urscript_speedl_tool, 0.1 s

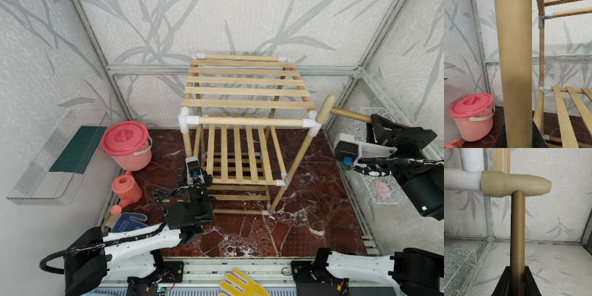R 322 297 312, -6 2 100, -4 -100 2, 14. L -100 530 376, -29 -16 94, 95 3 30, 16. Camera 893, 0 78 63, 100 -1 0

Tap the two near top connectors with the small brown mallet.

speedl(in_tool([-0.009, 0.292, 0.002, -1.00, -0.02, 1.35]), a=5) # right
rq_move(255) # right
speedl(in_tool([-0.009, -0.009, 0.006, -0.03, -0.01, 0.03]), a=5) # left
rq_move(255) # left
